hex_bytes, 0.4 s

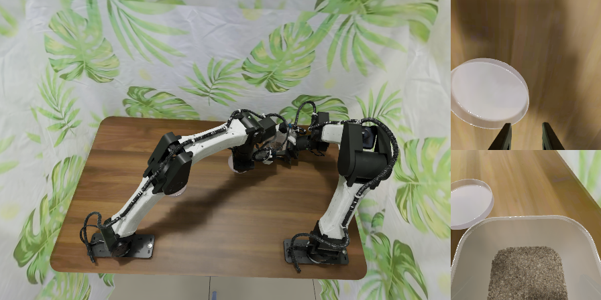R 220 802 500, -79 57 22, 28 2 96, 93. L 77 782 396, -1 100 -1, 8 0 -100, 28. Camera 835, 2 86 51, 100 -3 0

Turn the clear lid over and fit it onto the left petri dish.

79875C5E08837F880C00086B7E38C78238307EAB84
